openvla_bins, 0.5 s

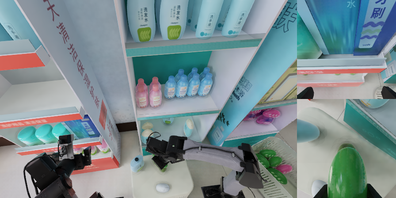R 64 319 706, -14 52 84, 73 -52 44, 50. L -310 226 589, -8 -24 97, 99 -10 6, 92. Camera 884, -3 -68 -73

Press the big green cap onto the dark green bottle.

122 107 116 143 118 139 212 128 128 128 128 128 128 255
